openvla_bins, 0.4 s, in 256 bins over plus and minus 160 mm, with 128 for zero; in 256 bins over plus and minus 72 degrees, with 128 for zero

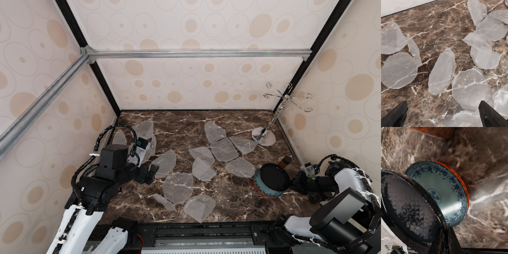R 450 267 700, -37 36 86, 70 71 1, 5. L -172 144 607, 29 -5 96, 91 32 -26, 93. Camera 795, 1 -64 -77

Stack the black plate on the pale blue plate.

128 128 128 128 128 128 0 128 128 128 128 128 128 235
